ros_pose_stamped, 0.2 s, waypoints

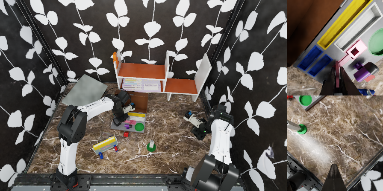R 228 -343 153, 29 29 -91, 71 -70 0, 0. L 366 61 39, 10 -16 -98, -79 -61 1, 15. Camera -131 -64 882, 65 -1 -76, 0 -100 2
right_pose: {position: {x: 0.2276, y: -0.3432, z: 0.1531}, orientation: {x: -0.902, y: -0.376, z: -0.197, w: 0.082}}
right_gripper: {position: 0.0000}
left_pose: {position: {x: 0.3661, y: 0.0610, z: 0.0386}, orientation: {x: 0.893, y: -0.440, z: 0.081, w: 0.048}}
left_gripper: {position: 0.0149}

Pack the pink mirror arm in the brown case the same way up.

left_pose: {position: {x: 0.3674, y: 0.0591, z: 0.0408}, orientation: {x: 0.893, y: -0.440, z: 0.082, w: 0.051}}
left_gripper: {position: 0.0143}
